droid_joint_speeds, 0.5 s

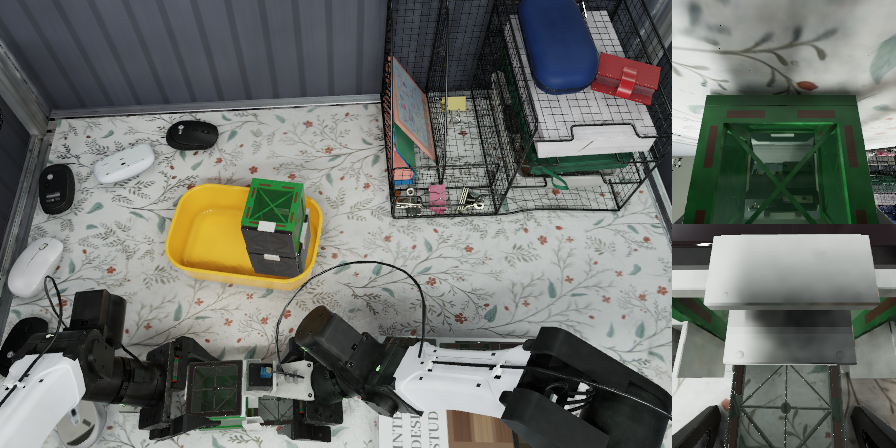R joints 56 108 53 2 -22 -28, 183 88 14, -1 67 -74, 100 1 0, 88. L joints 1 77 36 -51 44 -88, 183 186 62, 0 -71 -70, 100 0 0, 77. Camera -5 11 864, 49 -1 -87, -5 -100 -1

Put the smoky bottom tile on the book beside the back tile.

[0.00, 0.00, 0.00, 0.00, 0.00, 0.00, 0.00, 0.00, 0.00, 0.00, 0.00, 0.00, 0.00, 0.60]
